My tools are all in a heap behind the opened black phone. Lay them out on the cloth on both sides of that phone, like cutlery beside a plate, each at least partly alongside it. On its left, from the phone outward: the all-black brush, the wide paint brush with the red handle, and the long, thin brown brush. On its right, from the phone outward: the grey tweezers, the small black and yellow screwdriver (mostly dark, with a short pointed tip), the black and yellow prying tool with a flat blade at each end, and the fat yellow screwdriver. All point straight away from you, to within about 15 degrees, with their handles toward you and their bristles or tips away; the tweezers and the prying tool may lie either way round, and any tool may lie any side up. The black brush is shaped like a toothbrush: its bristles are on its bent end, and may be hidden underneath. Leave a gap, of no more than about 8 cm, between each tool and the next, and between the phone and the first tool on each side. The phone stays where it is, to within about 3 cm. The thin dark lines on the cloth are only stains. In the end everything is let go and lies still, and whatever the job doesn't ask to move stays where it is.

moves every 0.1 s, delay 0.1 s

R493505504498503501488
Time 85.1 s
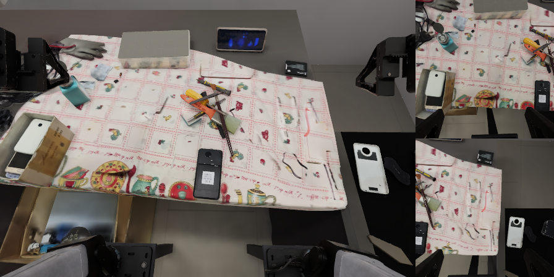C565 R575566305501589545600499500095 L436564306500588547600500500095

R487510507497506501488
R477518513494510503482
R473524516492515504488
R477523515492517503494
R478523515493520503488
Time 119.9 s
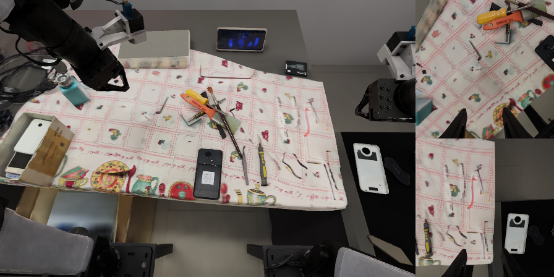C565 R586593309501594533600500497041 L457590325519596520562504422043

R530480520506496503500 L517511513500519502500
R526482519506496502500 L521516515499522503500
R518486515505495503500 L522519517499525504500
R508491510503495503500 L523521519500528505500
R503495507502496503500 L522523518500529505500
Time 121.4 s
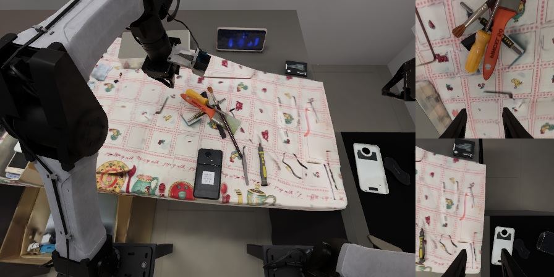C565 R596587315498592540600503500041 L481615347514599508468512406043

L513518509501522505500
L511516506500519504500
L509514505500516503500
L509513504500514503500
L507513502499512503500
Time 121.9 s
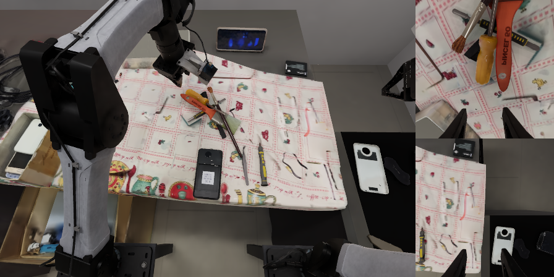C565 R596587315498592540600503500041 L485620352512599509448514416043

L508512501498511502500
L507510500498508502500
L506511499498508502500
L505512497497508502500
L506511498497508502500
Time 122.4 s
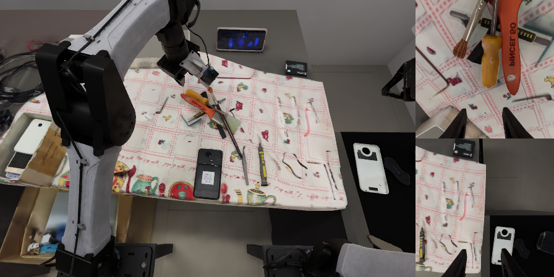C565 R596587315498592540600503500041 L487622354511599510440515422043

L505510498497506502500
L503508495497504502500
L502507492496502502500
L501507492496502501500
L501507492496502501500
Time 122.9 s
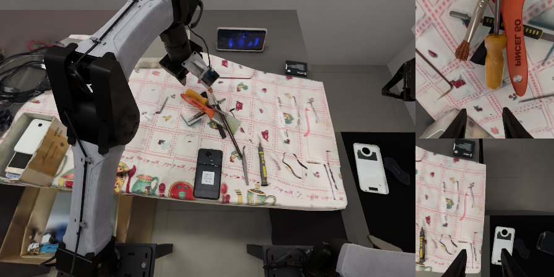C565 R596587315498592540600503500041 L488623355511599511437515424043

L501507492496502501500
L501507492496501501500
L501507492496501501500
L500507494496500501500
L499506496497500500500
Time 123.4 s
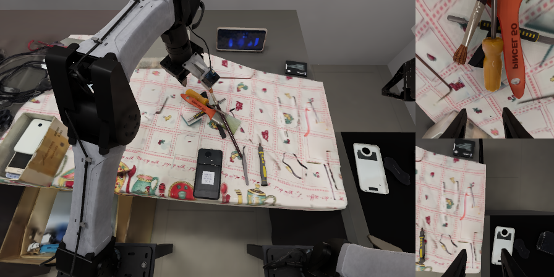C565 R596587315498592540600503500041 L489623354510599509435513425043

L499504498
hold
L500498501
L500498501
L500498501
L500498501
L501498501
L501498500
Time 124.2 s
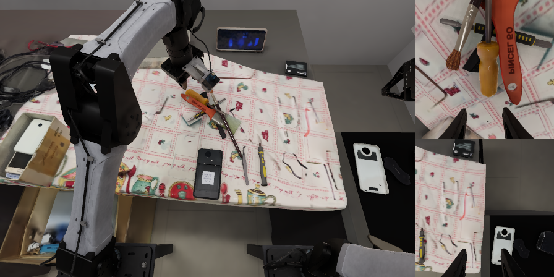C565 R596587315498592540600502500041 L488625353510599507435512425043

L501498501
L500498501
L500498501
L500498501
L500498501
L500498501
L500498501
L500507501498500501500
L500516502496500502500
L500517502496500502500
L499523500494500503500
L498522496493499503500
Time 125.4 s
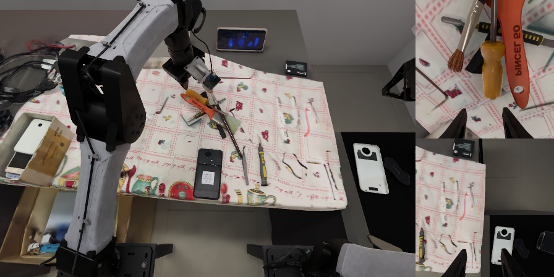C565 R596587315498592540600502500041 L489628354509599504435509425043

L499520498494499503500
L498518497495499503500
L498516497495499502500
L497512497496499502500
L498511497496499502500
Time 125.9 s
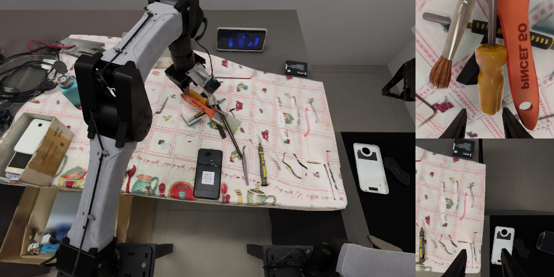C565 R596587315498592540600502500041 L489633354508600500435505424043

L498512497496499502500
L498514497496499502500
L498514496496499502500
L498511496496499502500
L498508497497499502500
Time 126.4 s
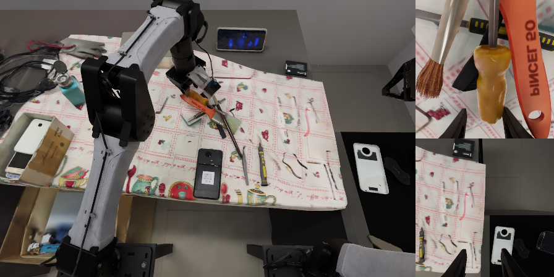C565 R596587315498592540600502500041 L489636354507600498435503424043

L498507497497499502500
L498507497497499502500
L498507497497499502500
L498506497
L498504497
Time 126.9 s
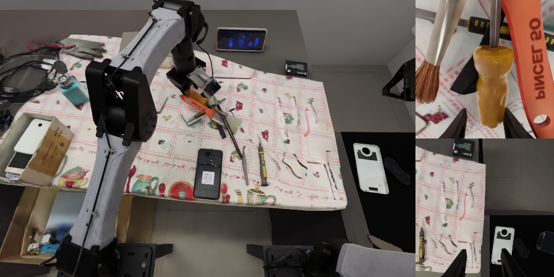C565 R596587315498592540600502500041 L489637354507600496435501424043

L498501499
L499499501
hold
hold
hold
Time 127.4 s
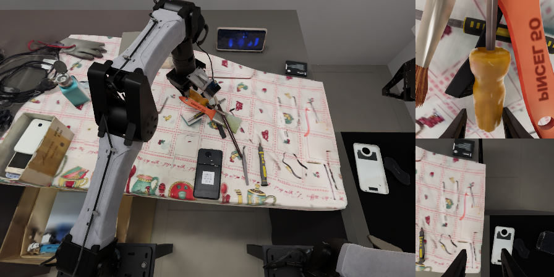C565 R596587315498592540600502500041 L489637353506600495436500423043

hold
hold
hold
hold
hold
L501500500501500500460
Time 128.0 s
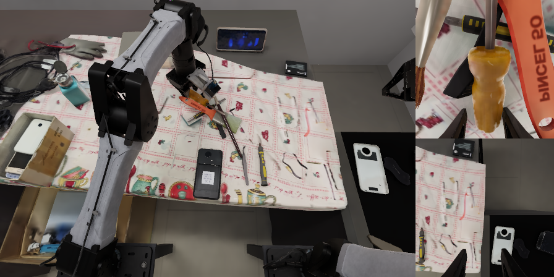C565 R596587315498592540600502500041 L488638353505600495436500423043

L500500500501500500460
L501500500501500500479
L501499500500500499482
L500499500500500500482
L501499500500500500482
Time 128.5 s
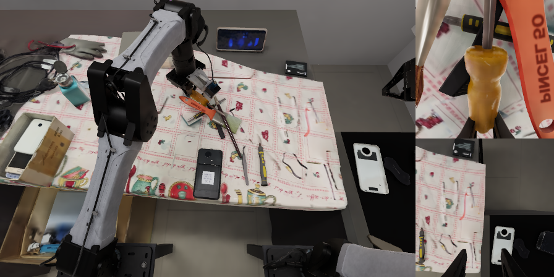C565 R596587315498592540600502500041 L488638353505600495436500423019

hold
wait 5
L500493499502501499490
L500487499504501498490
L500480499507501497490
L501472502509501496490
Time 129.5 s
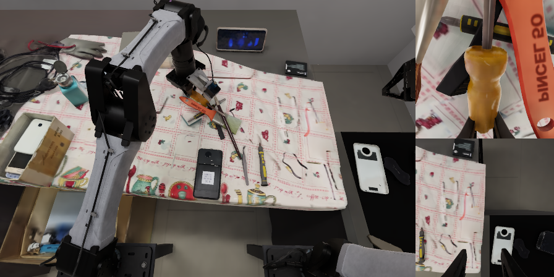C565 R596587315498592540600502500041 L488638352505600495436500423019

L502472506510501496490
L504474510509501496490
L503480508507501497490
L502484506505501498490
L502484505505501498490
